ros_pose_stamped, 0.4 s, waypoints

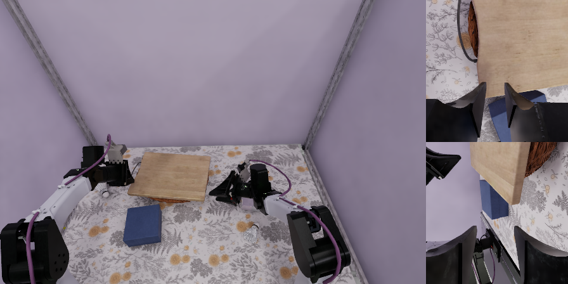R 372 -72 144, 38 86 -35, -1 -38 -93, 51. L 448 284 152, 64 -30 -71, -22 -95 20, 25. Camera -75 -62 885, 71 0 -71, -2 -100 -1
right_pose: {position: {x: 0.3721, y: -0.0723, z: 0.1443}, orientation: {x: -0.814, y: 0.110, z: -0.158, w: 0.548}}
right_gripper: {position: 0.0510}
left_pose: {position: {x: 0.4477, y: 0.2844, z: 0.1520}, orientation: {x: 0.922, y: -0.067, z: 0.355, w: 0.136}}
left_gripper: {position: 0.0249}

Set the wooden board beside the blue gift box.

right_pose: {position: {x: 0.3870, y: -0.0616, z: 0.0974}, orientation: {x: -0.770, y: 0.102, z: -0.088, w: 0.623}}
right_gripper: {position: 0.0501}
left_pose: {position: {x: 0.5177, y: 0.3057, z: 0.1321}, orientation: {x: 0.939, y: -0.093, z: 0.299, w: 0.143}}
left_gripper: {position: 0.0239}
